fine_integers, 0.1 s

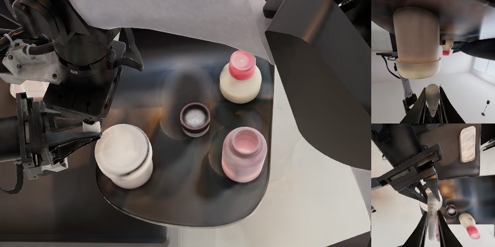R 298 59 774, 1 17 -99, 85 -52 -8, 18. L 299 70 726, -11 -98 -17, 99 -11 -2, 22. Camera -5 9 1328, 40 -9 -91, -32 -95 -5
29821,5886,77392,-26183,-14573,-1341,1783,29917,6993,72565,14160,12940,-12116,2184

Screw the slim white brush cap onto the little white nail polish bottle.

29828,5866,76704,-28744,-7538,-597,1596,29963,6959,72602,14219,12896,-12080,0
